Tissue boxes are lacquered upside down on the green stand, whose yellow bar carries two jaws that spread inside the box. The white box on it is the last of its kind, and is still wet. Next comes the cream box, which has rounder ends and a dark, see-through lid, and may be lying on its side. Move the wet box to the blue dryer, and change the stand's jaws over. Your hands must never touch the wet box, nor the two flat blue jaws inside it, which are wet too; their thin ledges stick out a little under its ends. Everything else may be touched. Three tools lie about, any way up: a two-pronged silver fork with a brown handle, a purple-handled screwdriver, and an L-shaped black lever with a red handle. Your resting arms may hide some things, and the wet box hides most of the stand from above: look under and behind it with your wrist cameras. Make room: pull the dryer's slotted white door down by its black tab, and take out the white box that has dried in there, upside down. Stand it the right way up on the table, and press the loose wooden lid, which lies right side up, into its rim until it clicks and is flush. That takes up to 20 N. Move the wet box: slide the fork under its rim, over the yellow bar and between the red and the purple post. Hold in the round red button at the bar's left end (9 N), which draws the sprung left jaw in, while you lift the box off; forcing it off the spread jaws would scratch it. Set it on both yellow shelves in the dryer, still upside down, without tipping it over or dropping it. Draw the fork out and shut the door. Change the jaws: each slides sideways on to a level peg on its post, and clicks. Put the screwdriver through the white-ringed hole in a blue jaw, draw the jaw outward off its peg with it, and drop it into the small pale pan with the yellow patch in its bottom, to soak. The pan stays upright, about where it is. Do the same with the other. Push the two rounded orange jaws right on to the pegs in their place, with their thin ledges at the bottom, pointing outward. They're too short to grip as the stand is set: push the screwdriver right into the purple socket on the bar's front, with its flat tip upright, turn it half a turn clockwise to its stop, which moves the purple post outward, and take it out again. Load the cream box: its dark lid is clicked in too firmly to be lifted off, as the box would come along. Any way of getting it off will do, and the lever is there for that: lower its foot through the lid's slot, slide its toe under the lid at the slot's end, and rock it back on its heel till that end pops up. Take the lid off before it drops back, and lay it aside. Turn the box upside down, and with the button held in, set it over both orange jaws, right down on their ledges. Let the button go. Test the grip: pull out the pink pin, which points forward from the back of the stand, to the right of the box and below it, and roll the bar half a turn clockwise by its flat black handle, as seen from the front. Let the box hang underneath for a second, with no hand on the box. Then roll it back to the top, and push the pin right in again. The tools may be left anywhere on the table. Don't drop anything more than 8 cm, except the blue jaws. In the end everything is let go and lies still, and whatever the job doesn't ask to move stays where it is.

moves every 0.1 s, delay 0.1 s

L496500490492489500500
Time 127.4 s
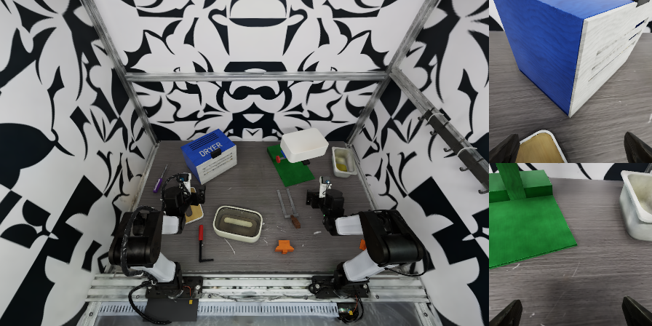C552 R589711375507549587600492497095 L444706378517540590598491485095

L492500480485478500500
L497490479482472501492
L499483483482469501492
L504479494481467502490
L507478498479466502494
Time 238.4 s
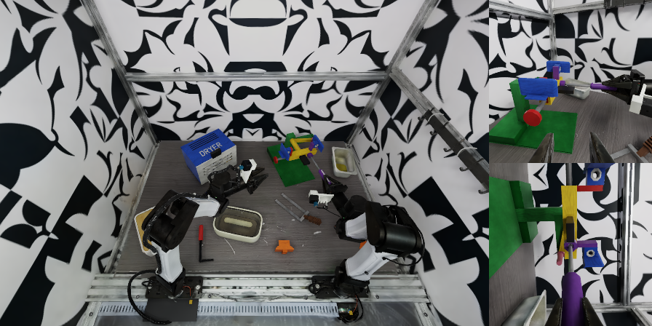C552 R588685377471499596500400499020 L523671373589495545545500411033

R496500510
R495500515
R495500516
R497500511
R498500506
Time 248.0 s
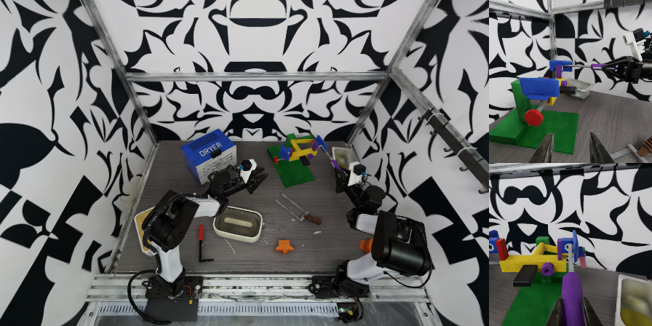C552 R599673380472498596596498528020 L523671373589495545545500411033

R498504501
hold
hold
hold
hold
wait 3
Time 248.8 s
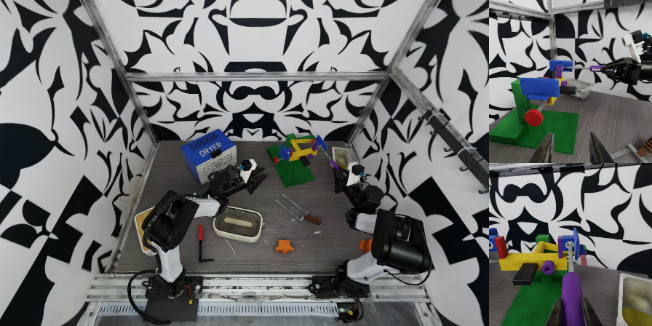C552 R599675381472499596596498528020 L523671373589495545545500411033

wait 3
R501501497
R501502494
R500501497
R499498502
R500494503
R501494503
R501495503
R501494503
R501494503
R501494503
R501495503
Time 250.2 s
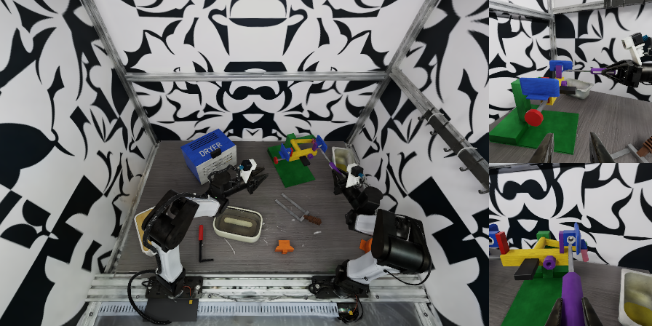C552 R599676380472500596596499528020 L523671373589495545545500411033

R501496502
R500498501
hold
R500499502
R499499504
R498500507
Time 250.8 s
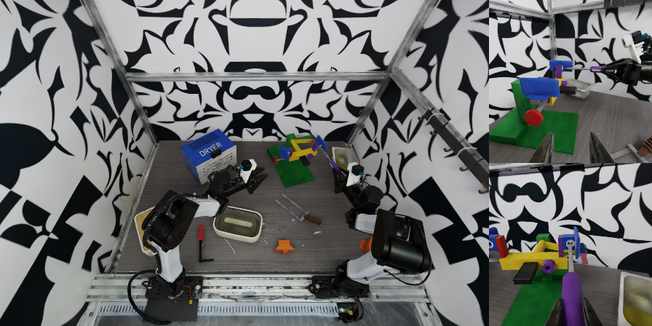C552 R599675381472499596596498528020 L523671373589495545545500411033

R498502509
R499504507
R499504507
R499503507
R499503507
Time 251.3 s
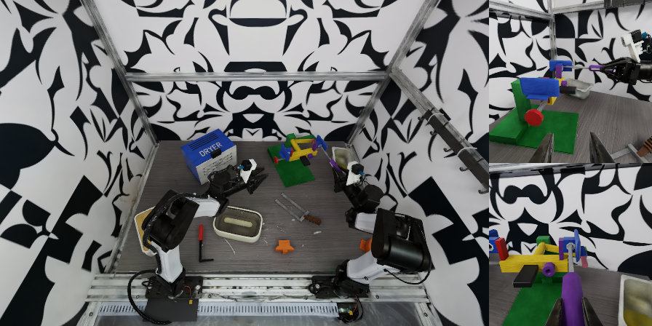C552 R599674382472498596596498528020 L523671373589495545545500411033

R499503507
R499503507
R499503507
R499503507
R499503507
R499503507
R499503507
R499503507
R499503507
R499504506495501510490
R499504506492500519490
R499504505490500528490
R499505505488500532490
R499505505489500531490
R500505504489500529490
